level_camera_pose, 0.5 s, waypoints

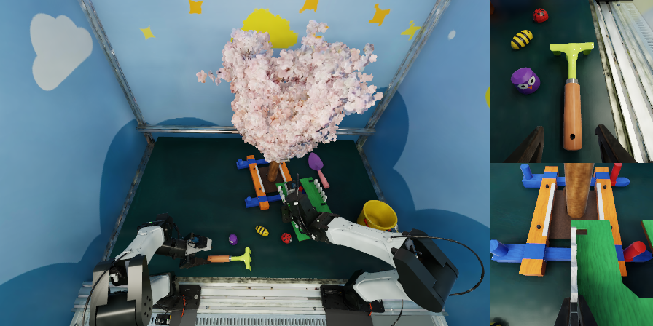R 174 777 433, -18 66 73, 97 1 23, 6. L -121 808 248, 83 55 0, 0 -1 -100, 48. Camera 870, 1 77 64, 100 -1 0
R543694358482566573597501523006 L470702312583555500500499400048

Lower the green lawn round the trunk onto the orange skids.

R524693357484563576598500521000
